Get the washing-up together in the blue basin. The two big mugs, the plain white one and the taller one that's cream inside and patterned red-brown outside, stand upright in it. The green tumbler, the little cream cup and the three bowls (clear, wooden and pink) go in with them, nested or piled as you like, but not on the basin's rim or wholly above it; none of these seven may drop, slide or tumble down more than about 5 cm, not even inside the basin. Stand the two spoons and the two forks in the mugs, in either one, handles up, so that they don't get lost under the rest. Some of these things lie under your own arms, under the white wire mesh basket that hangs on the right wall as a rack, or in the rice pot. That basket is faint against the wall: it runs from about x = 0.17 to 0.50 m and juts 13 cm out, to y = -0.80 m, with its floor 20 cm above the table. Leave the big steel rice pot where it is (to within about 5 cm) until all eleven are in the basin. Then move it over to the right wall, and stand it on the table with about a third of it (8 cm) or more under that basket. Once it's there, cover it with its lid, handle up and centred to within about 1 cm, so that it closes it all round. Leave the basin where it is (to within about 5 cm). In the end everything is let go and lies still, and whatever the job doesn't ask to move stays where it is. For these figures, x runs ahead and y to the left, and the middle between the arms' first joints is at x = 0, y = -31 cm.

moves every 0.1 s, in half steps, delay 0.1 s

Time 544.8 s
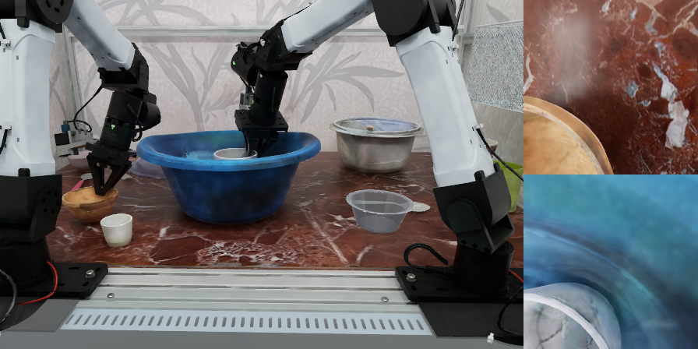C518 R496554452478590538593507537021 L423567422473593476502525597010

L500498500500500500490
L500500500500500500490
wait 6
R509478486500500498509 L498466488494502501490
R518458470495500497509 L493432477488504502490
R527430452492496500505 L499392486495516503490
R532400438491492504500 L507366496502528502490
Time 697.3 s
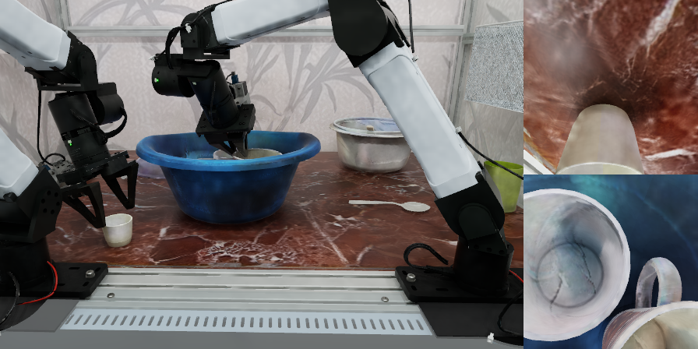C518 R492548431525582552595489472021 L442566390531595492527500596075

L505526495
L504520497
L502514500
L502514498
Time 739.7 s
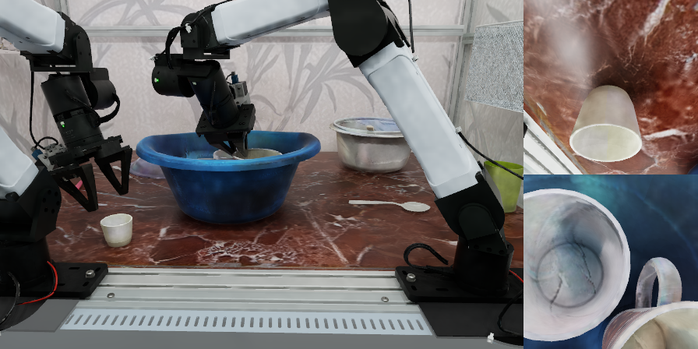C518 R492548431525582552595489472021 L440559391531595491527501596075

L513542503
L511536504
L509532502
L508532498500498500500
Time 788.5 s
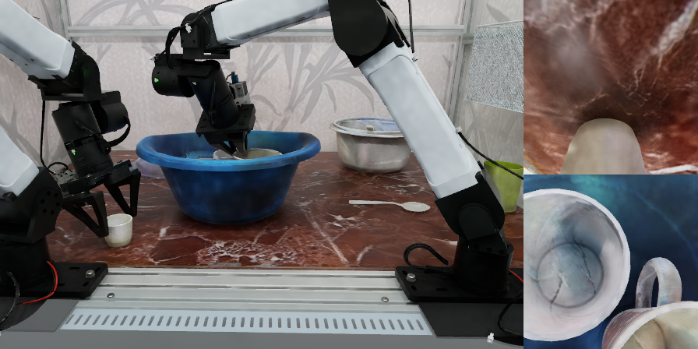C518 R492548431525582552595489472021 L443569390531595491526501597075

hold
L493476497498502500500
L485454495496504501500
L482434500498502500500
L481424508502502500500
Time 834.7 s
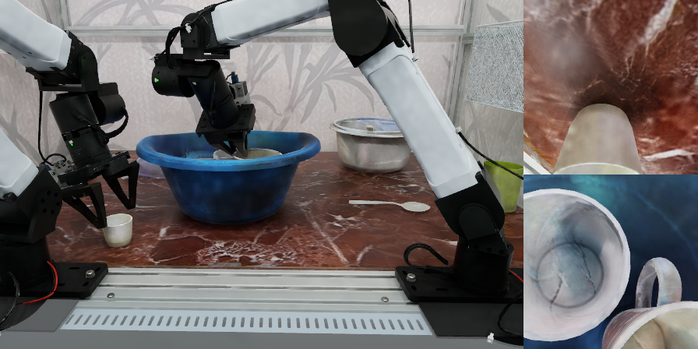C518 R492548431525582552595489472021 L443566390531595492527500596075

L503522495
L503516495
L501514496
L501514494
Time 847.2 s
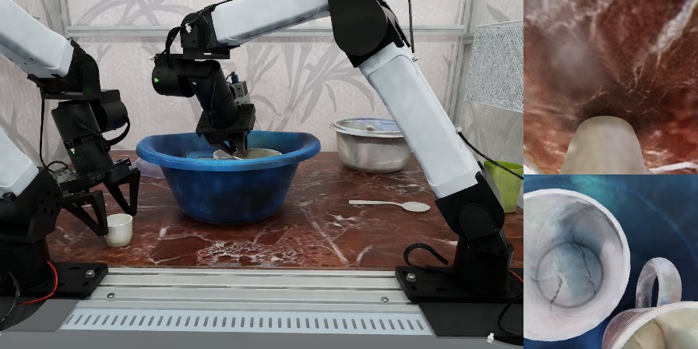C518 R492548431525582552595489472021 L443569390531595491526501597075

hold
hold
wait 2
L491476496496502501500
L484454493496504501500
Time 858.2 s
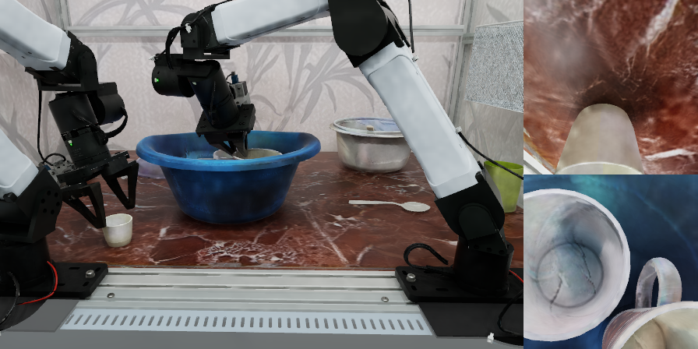C518 R492548431525582552595489472021 L443566390531595491527500596075

L503522495
L503516495
L503514495
L501514494
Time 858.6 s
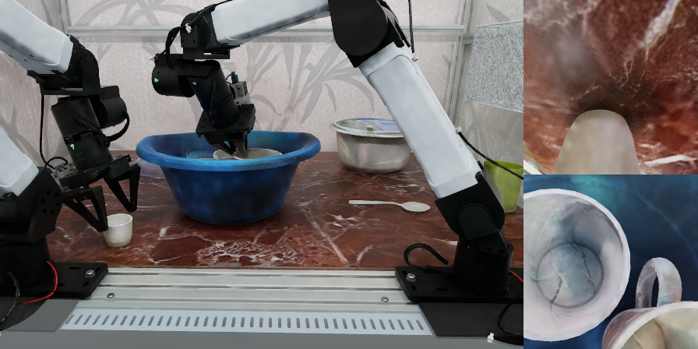C518 R492548431525582552595489472021 L443567391531595492527499596075

L500514492
L501512494
L501506496
hold
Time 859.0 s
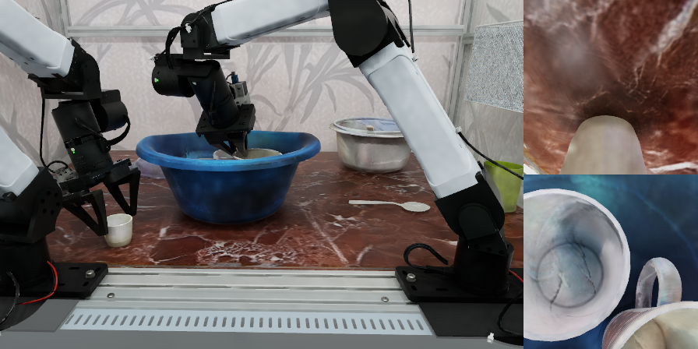C518 R492548431525582552595489472021 L443569390530595491526501597075

hold
hold
L491478498498502500500
L485454495496504501500
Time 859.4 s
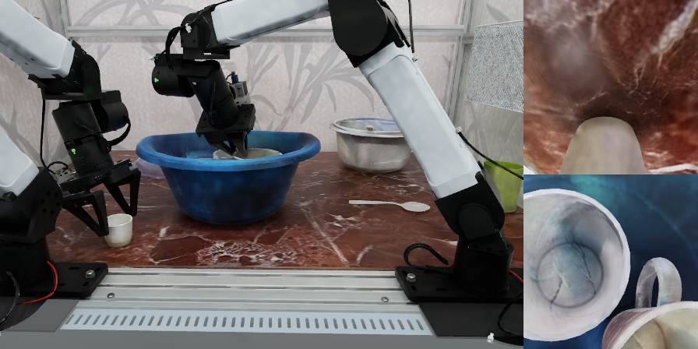C518 R492548431525582552595489472021 L443569389530595490526502597075

L482434500498502500500
L481424508504502499500
L486448501
L490470492
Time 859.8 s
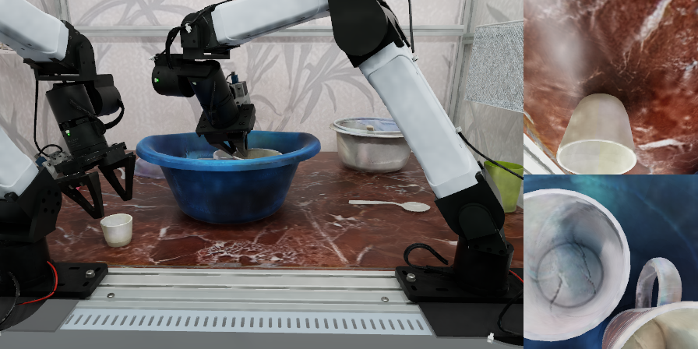C518 R492548431525582552595489472021 L441560392531595493524500597075

L494486489496506501500
L495488495
L496488499
L498488502
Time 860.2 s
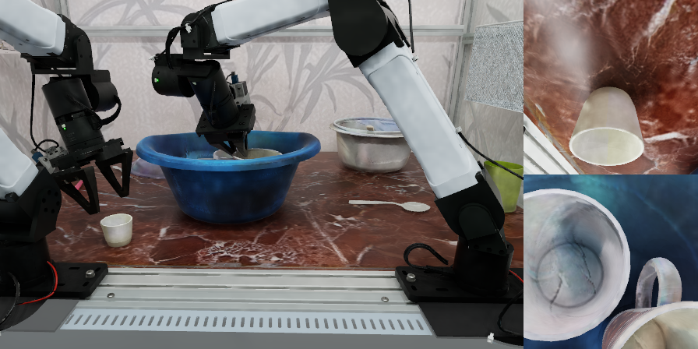C518 R492548431525582552595489472021 L440559390531595490525502597075

L498490502
L498494502
hold
hold
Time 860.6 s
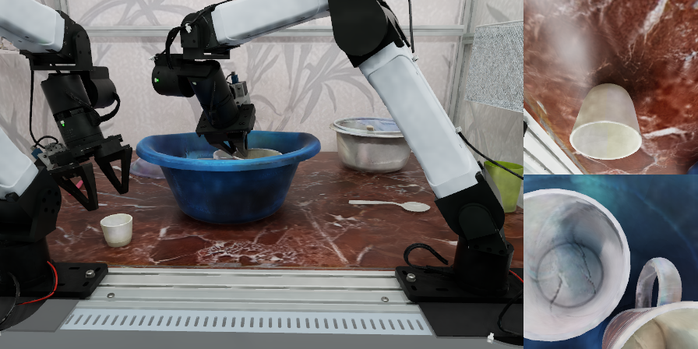C518 R492548431525582552595489472021 L440558390531595490527502596075

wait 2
L507518503502498500500
L511532504
L513542503
L513540502502496500500
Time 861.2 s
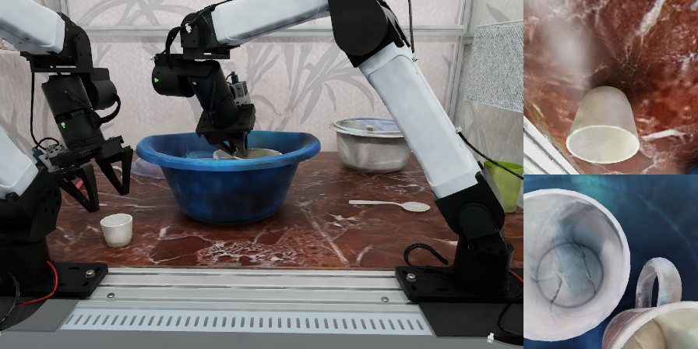C518 R492548431525582552595489472021 L441560390531595490527501596075

L511536502
L511530502
L508530498
L508528498500496500500
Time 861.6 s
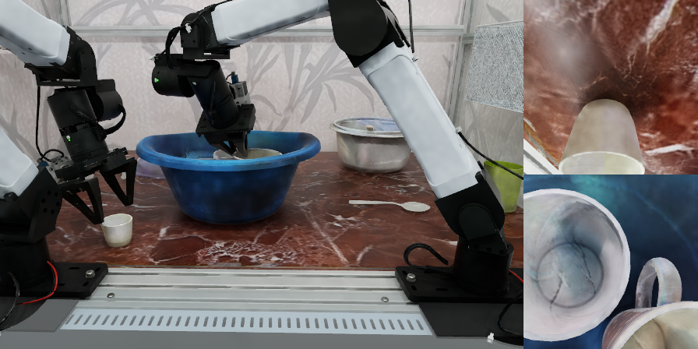C518 R492548431525582552595489472021 L442564390531595491527501596075

L507528496
L507526496
L505524495
L503518495
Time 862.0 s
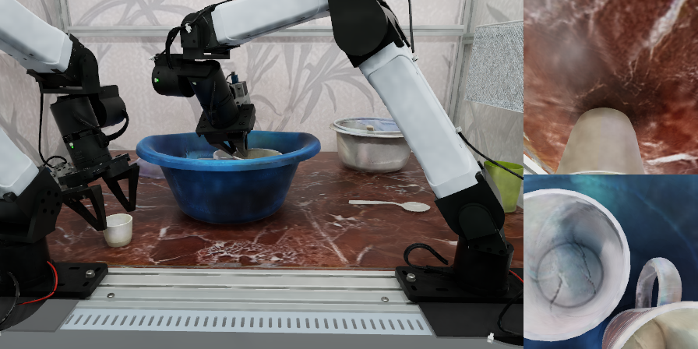C518 R492548431525582552595489472021 L443567390531595491527500596075

L503514495
L503512495
L503512495
L501512494
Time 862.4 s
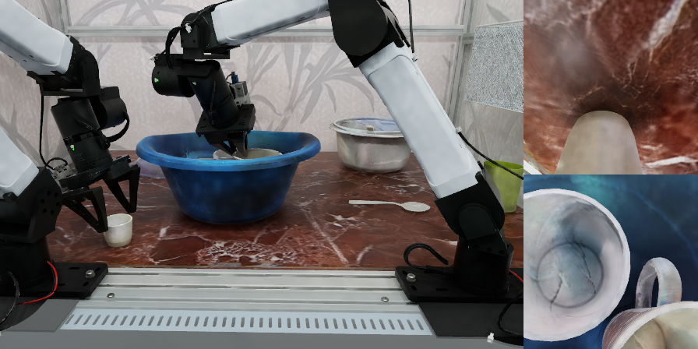C518 R492548431525582552595489472021 L443568390531595491526500596075

L501510496
L502506498
hold
hold
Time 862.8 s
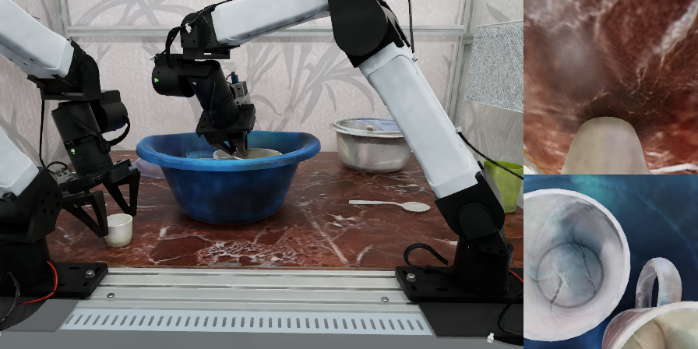C518 R492548431525582552595489472021 L443569390531595491525501597075

hold
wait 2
L491476498498504500500
L483454495496506501500
L482434502498504500500
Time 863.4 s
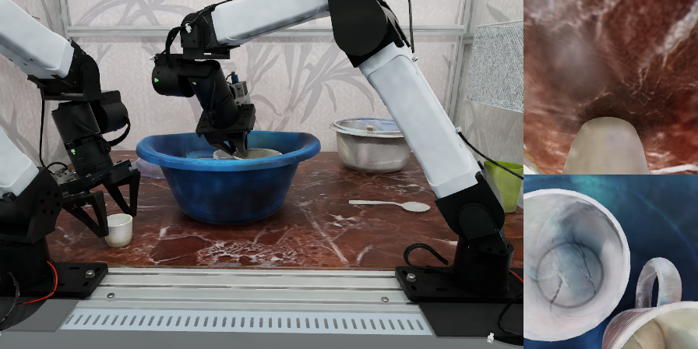C518 R492548431525582552595489472021 L442567389530595490525502597075

L482426510502502500500
L486448501
L490470492
L494486489496506501500
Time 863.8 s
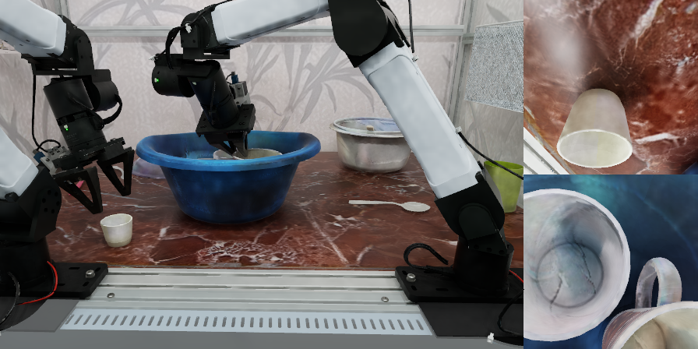C518 R492548431525582552595489472021 L441559391531595491524501597075

L496488493
L498488498
L498488500
L498490502
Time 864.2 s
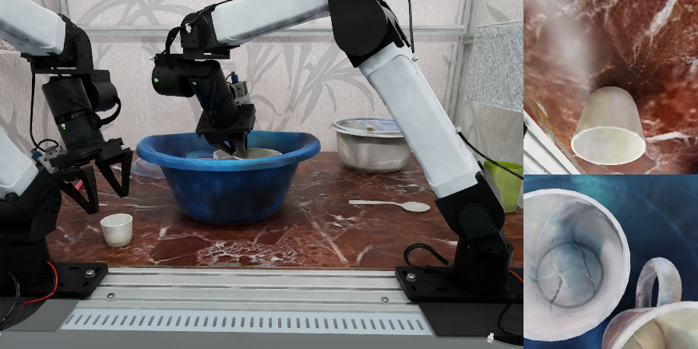C518 R492548431525582552595489472021 L440559390530595489526502597075

L498492502
L498496502
hold
hold
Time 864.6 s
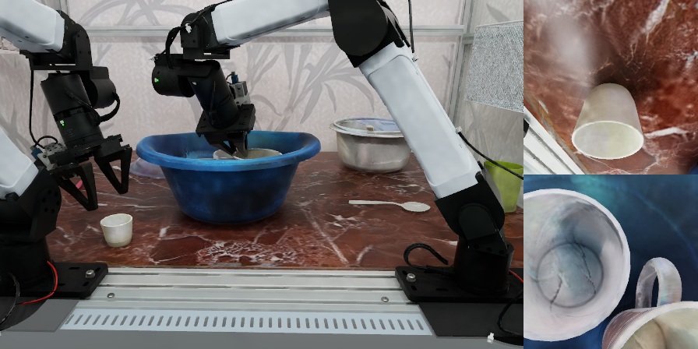C518 R492548431525582552595489472021 L440558390531595490527502596075

hold
L507518503502498500500
L511532504
L513542505504496499500
L513540503
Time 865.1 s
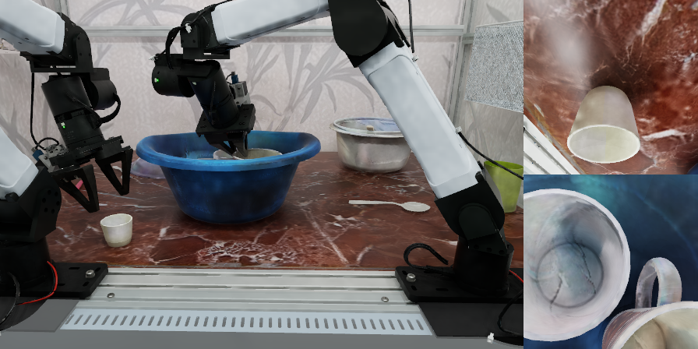C518 R492548431525582552595489472021 L441560390531595491527501596075

L511536504
L511532502500496500500
L508532498
L507530496
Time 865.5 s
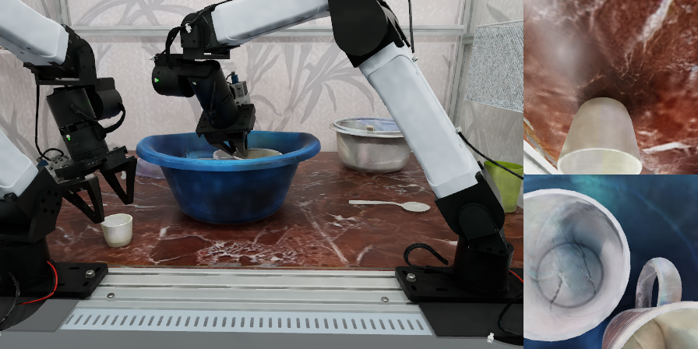C518 R492548431525582552595489472021 L442564391531595492527500596075

L507530494
L507530493496498501500
L505528493
L503522495
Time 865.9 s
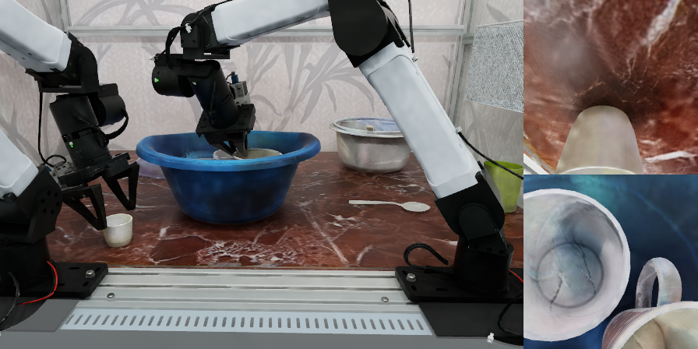C518 R492548431525582552595489472021 L443567390531595491527500596075

L503518495
L503514495
L503514493
L501514494
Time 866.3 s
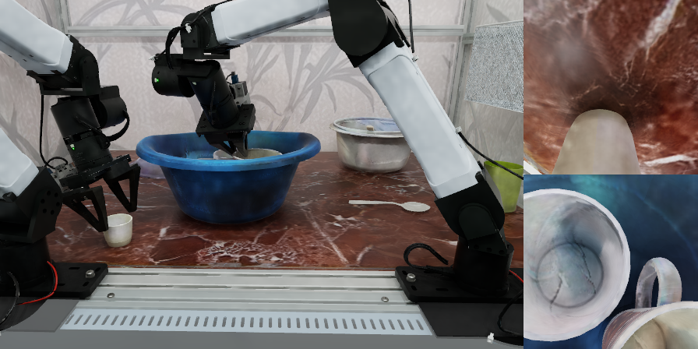C518 R492548431525582552595489472021 L443567391531595492527499596075

L501514494
L501512494
L501508496
hold
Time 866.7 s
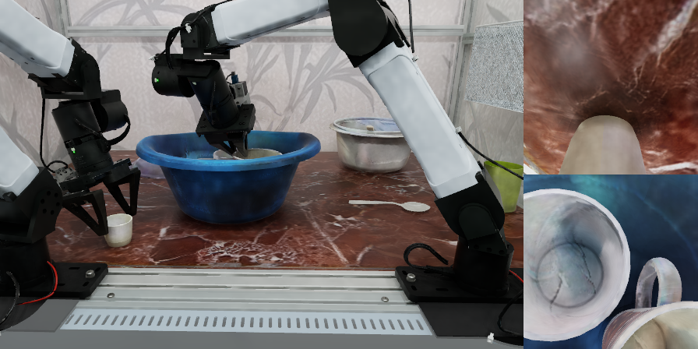C518 R492548431525582552595489472021 L443569390530595491526501597075

hold
hold
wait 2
L491476496498502500500
L484454493496504501500
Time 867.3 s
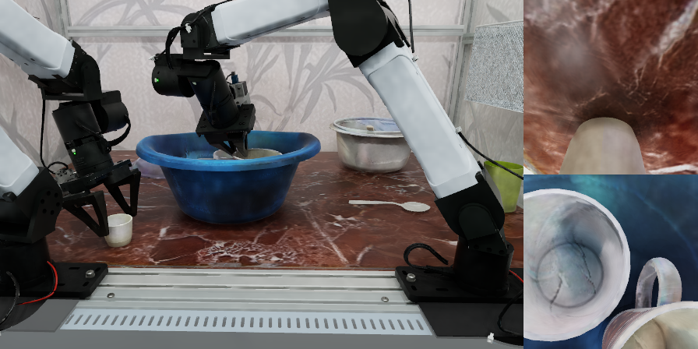C518 R492548431525582552595489472021 L443569389530595490525502597075

L482434500498504500500
L482424510504502499500
L486446503
L491470494
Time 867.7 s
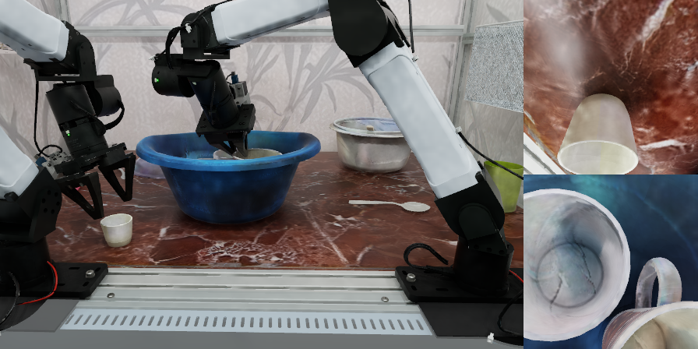C518 R492548431525582552595489472021 L441560392531595492524500597075

L494486489
L495488495
L496488499
L498488500
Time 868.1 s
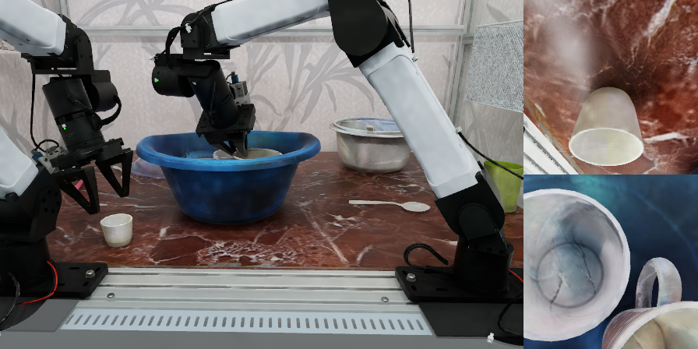C518 R492548431525582552595489472021 L440559390530595490525503597075

L498488502
L499490504
L500496502
hold
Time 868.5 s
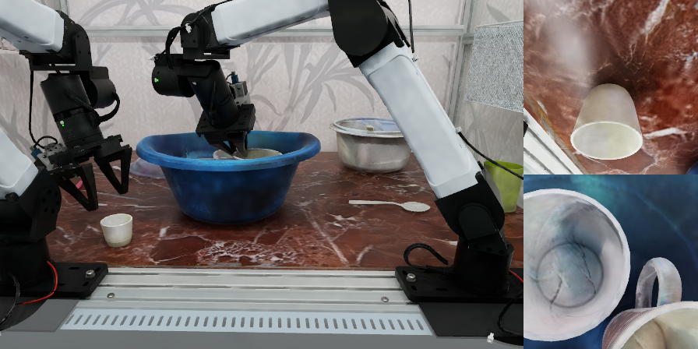C518 R492548431525582552595489472021 L440558390531595490526501597075

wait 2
L507518503
L511532504502498500500
L513542503
L511542502
L509536504
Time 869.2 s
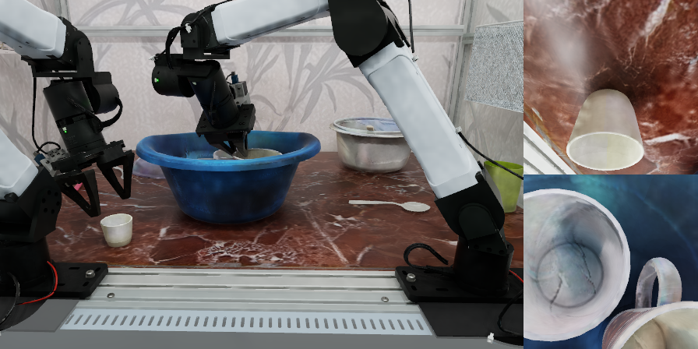C518 R492548431525582552595489472021 L441562390531595491527501596075

L509532504
L508532498
L507530496
L505528497496498501500
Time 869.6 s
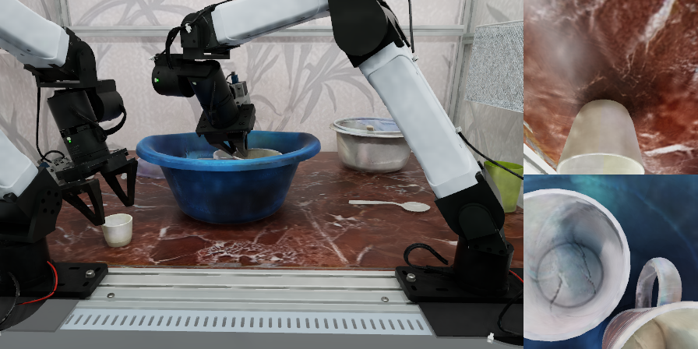C518 R492548431525582552595489472021 L442565390531595492527500596075

L505528497
L505526497
L503522495
L504516497
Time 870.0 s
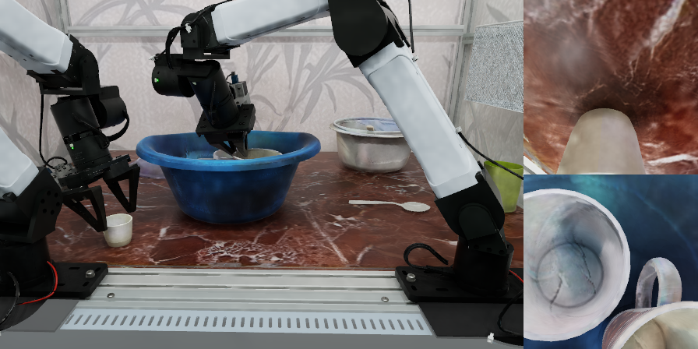C518 R492548431525582552595489472021 L443567390531595491528500596075

L502514498
L501514496
L501514494
L501514494
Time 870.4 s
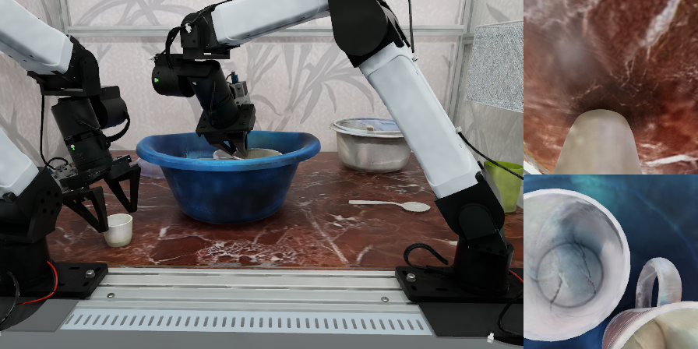C518 R492548431525582552595489472021 L443567390531595492527500596075

L499510496
L500504498
L500502500
hold
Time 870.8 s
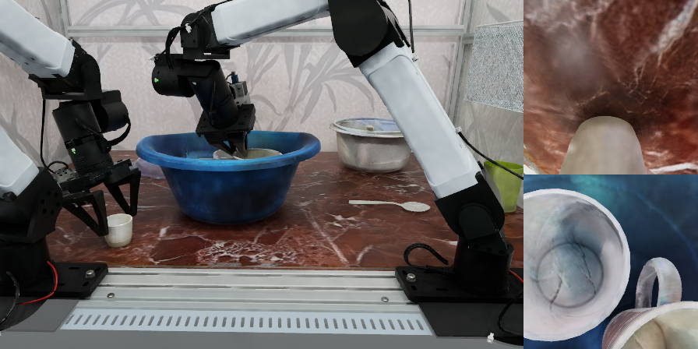C518 R492548431525582552595489472021 L443569390530595491526501597075

hold
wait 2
L491476498498502500500
L485454495
L482434502
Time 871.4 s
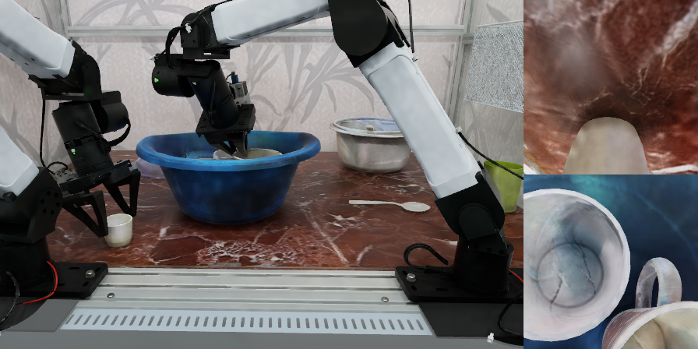C518 R492548431525582552595489472021 L442567389530595489525503597075

L482424510504502497500
L486448503
L490470492
L495486487496506501500
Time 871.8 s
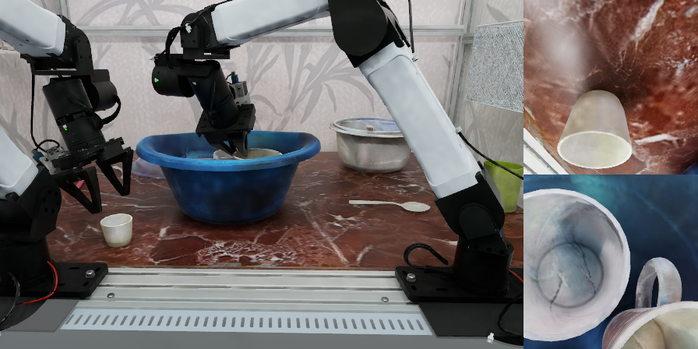C518 R492548431525582552595489472021 L440560391531595491524501597075

L498488492
L500488498
L500488502
L500490502
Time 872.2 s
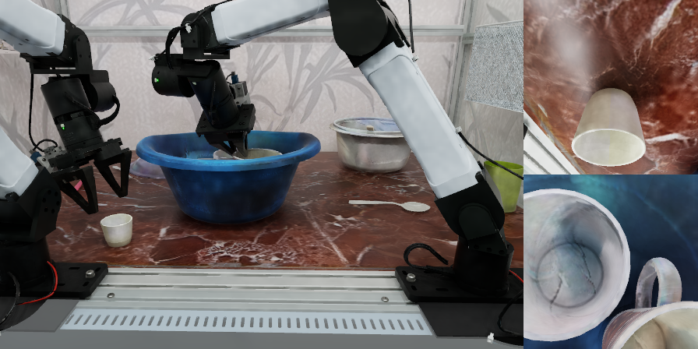C518 R492548431525582552595489472021 L440559390530595490525503597075

L500492502
hold
hold
hold
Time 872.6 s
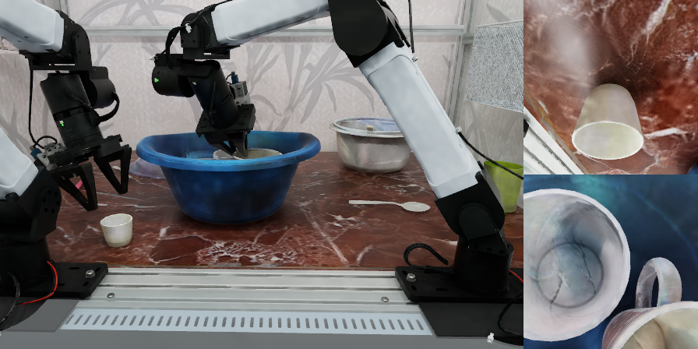C518 R492548431525582552595489472021 L440558390531595490526502596075

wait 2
L505518503
L511532504502498500500
L513542505
L511542504
L509536504500494500500
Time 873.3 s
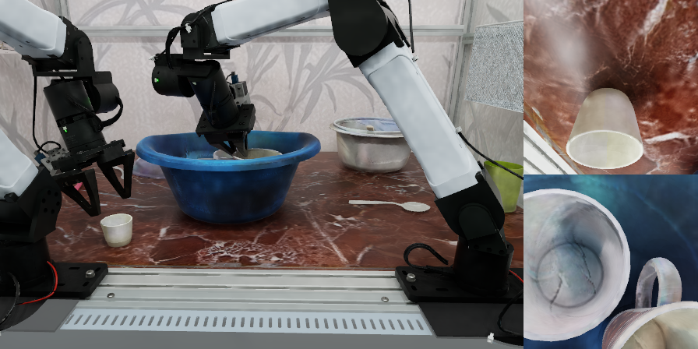C518 R492548431525582552595489472021 L441561390530595490528501596075

L507534503500494500500
L507532496
L505532495
L505530495
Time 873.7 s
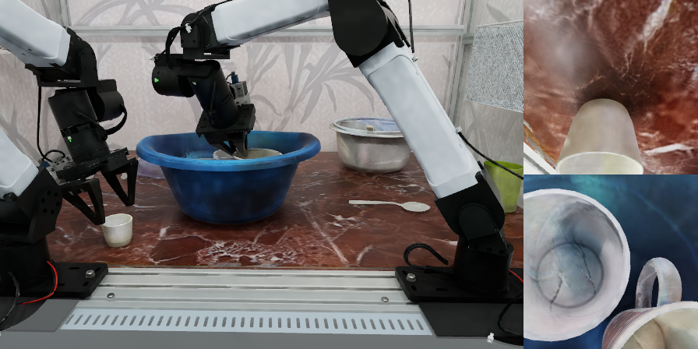C518 R492548431525582552595489472021 L442565390531595491528500596075

L505530495
L503526495496496501500
L504520497
L502516498
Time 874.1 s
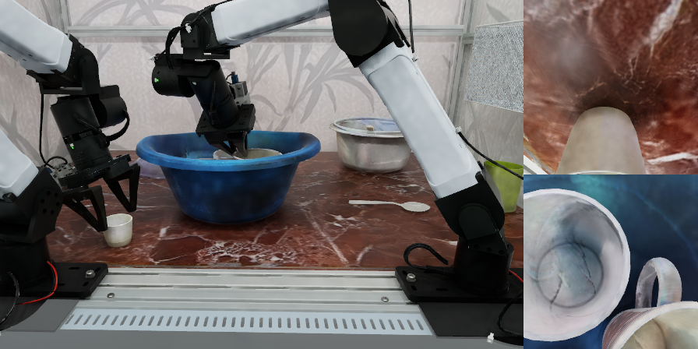C518 R492548431525582552595489472021 L443567390531595491527500596075

L501514496
L499514494
L499514494
L499512494
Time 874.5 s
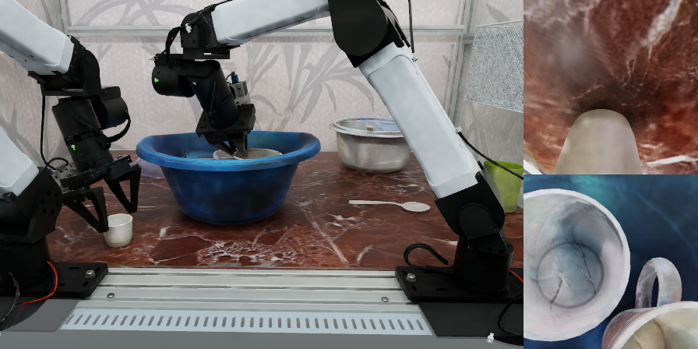C518 R492548431525582552595489472021 L443568390530595491527501596075

L500506498
hold
hold
hold
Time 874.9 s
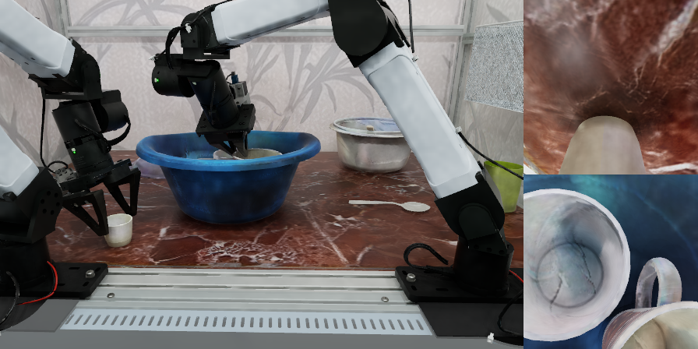C518 R492548431525582552595489472021 L443568390530595491526501597075

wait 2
L493478495498502500500
L484454493498504500500
L482436500
L482424510504502499500
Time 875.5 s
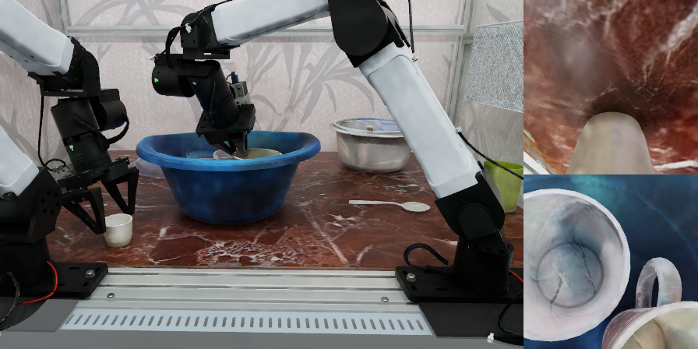C518 R492548431525582552595489472021 L442565390530595490525502597075

L487446505
L491470494
L494486489
L497488495
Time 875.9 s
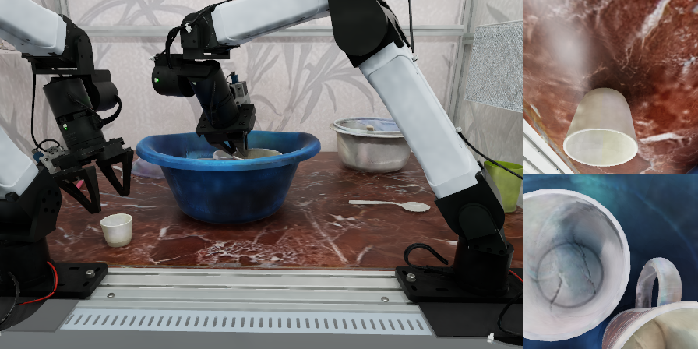C518 R492548431525582552595489472021 L441559390531595490525502597075

L498488498
L498488500
L498488502
L499490504
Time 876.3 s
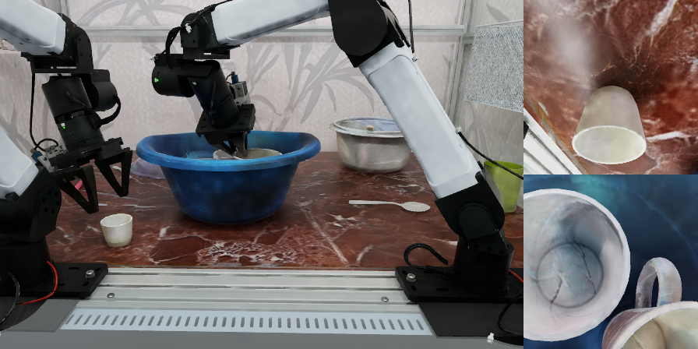C518 R492548431525582552595489472021 L440559390530595490526502597075

L498496502
hold
hold
hold
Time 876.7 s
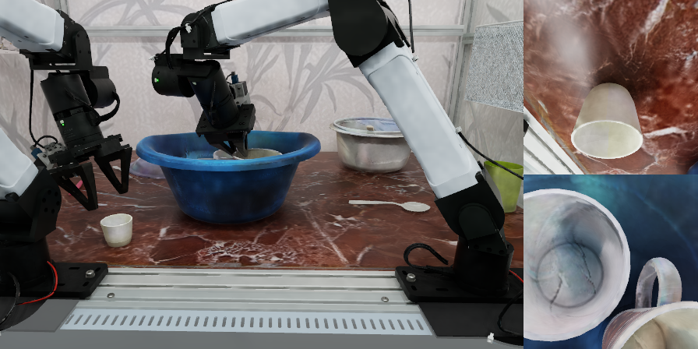C518 R492548431525582552595489472021 L440558390531595490526502596075

hold
L507518503
L511532504502498500500
L513542503
L511542504
L511536504
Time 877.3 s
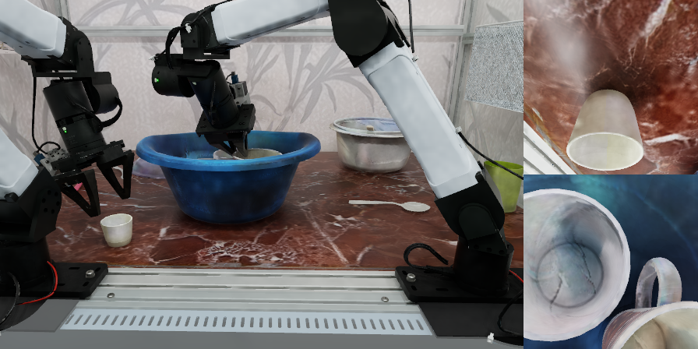C518 R492548431525582552595489472021 L441562390531595491527501596075

L509532502
L508530498
L507530496
L507528496
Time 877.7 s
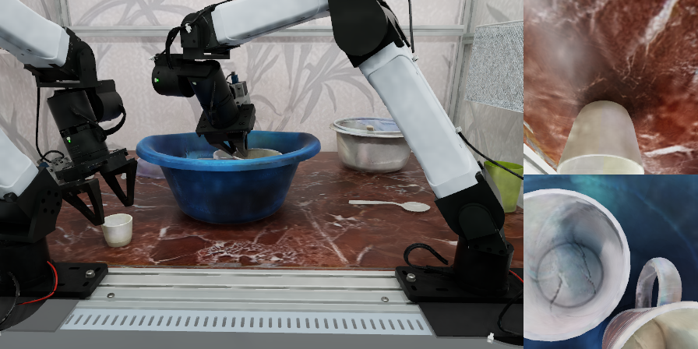C518 R492548431525582552595489472021 L442565390531595492527500596075

L507530494496498501500
L505524495
L505520497
L504516497
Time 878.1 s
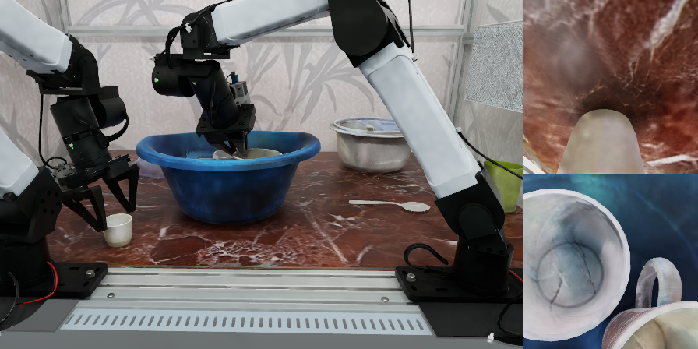C518 R492548431525582552595489472021 L443567390531595491527500596075

L503514495
L501514494
L501514494
L501510494
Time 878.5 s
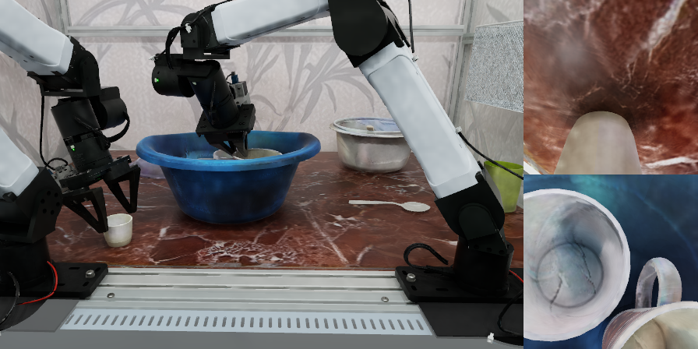C518 R492548431525582552595489472021 L443568390531595491526501596075

L502506498
hold
hold
hold
